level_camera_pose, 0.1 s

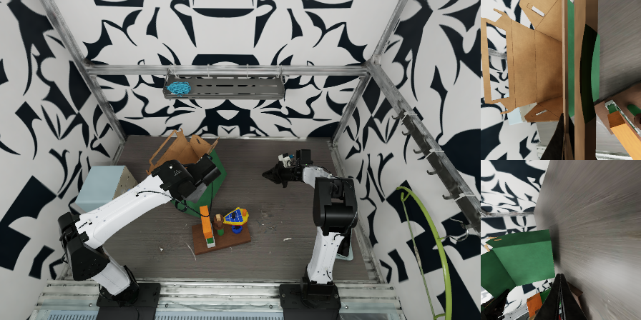R 116 811 559, -82 49 31, 45 87 -19, 0. L -176 659 414, -25 78 58, 80 50 -33, 2. Camera 914, 1 78 62, 100 -1 0
R529703390418549531545587481000 L456665354475578558580550467002

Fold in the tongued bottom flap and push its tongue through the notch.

L455671354470579554579552468030
